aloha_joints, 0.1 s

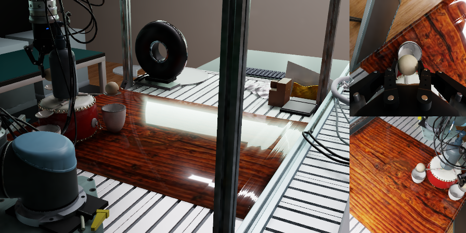R joints 32 -86 89 -94 -90 -22, 382 365 165, 0 0 -100, 82 -57 0, 41. Camera -516 -587 507, 81 45 -37, 49 -87 0
[0.553, -1.498, 1.561, -1.639, -1.565, -0.388, 0.47]

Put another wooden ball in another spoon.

[0.557, -1.500, 1.562, -1.637, -1.564, -0.394, 0.01]
